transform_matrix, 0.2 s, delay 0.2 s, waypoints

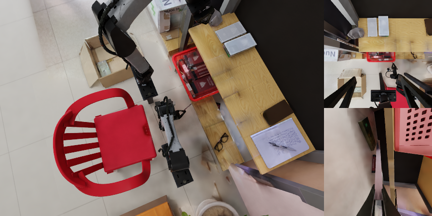R 204 28 122, 96 6 -27, 27 -14 95, 12. L 279 277 766, 47 -1 -88, 0 -100 1, 93. Camera -26 -98 1232, 8 19 -98, 93 -37 0
right matrix: -0.024 0.273 0.962 0.204 0.988 -0.142 0.065 0.028 0.155 0.951 -0.266 0.122; gripper: 0.012
left matrix: 0.880 0.004 0.474 0.279 0.010 -1.000 -0.009 0.277 0.474 0.012 -0.880 0.766; gripper: 0.093

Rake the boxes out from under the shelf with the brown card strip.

right matrix: -0.015 0.268 0.963 0.203 0.992 -0.113 0.047 0.012 0.122 0.957 -0.265 0.115; gripper: 0.000
left matrix: 0.880 0.004 0.475 0.279 0.010 -1.000 -0.009 0.277 0.475 0.012 -0.880 0.766
